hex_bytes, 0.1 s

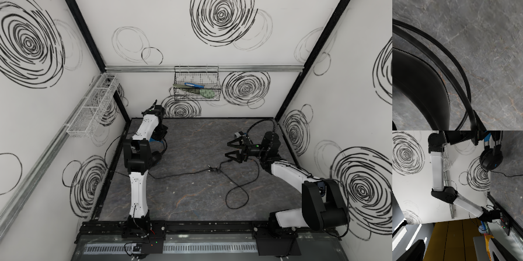R 147 628 414, -100 1 3, 1 99 -12, 74. L -224 802 613, -5 99 15, 51 -10 86, 25. Camera 899, 0 76 65, 100 0 0

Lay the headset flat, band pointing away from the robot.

7FE8068007FE80080C31482D82089083B7F97E4FFF
